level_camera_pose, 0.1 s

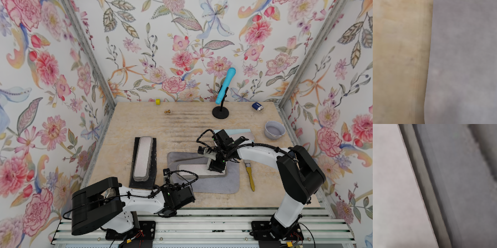R 125 825 417, -35 92 16, 29 -5 96, 64. L -82 847 307, -8 73 68, 98 -5 17, 38. Camera 863, 0 77 64, 100 1 0
R531706354465592516529495596064 L479712327492573568598495517038

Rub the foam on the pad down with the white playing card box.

R544707350470595511525497597053 L477713326488574566598500517038
